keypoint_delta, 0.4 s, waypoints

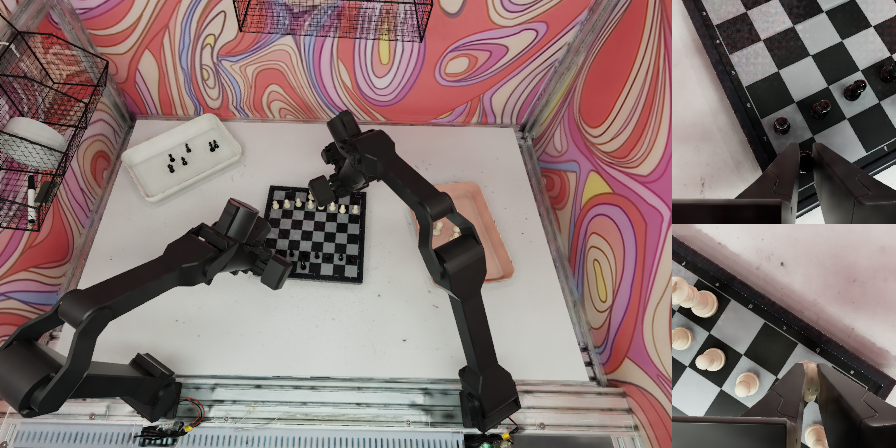R 32 779 562, -16 93 32, 88 0 47, 5. L -147 780 385, 27 85 45, 85 0 -52, 5. Camera 848, 1 86 51, 100 -2 0

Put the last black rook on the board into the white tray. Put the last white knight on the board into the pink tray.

R501484500502500502494500498 L501485501493502501503502495
